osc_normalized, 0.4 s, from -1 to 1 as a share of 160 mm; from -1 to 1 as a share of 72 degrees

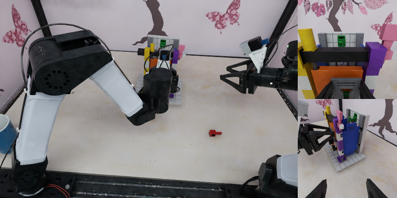R 317 -230 191, 52 79 -31, 83 -55 -1, 59. L 371 -28 160, 100 -8 1, -8 -100 0, 41. Camera -193 5 543, 72 2 -69, 5 -100 3

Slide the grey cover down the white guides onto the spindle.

[0.000, 0.000, 0.000, 0.000, 0.000, 0.000, -0.27, 0.005, -0.001, -0.011, 0.000, 0.000, 0.000, 1.00]
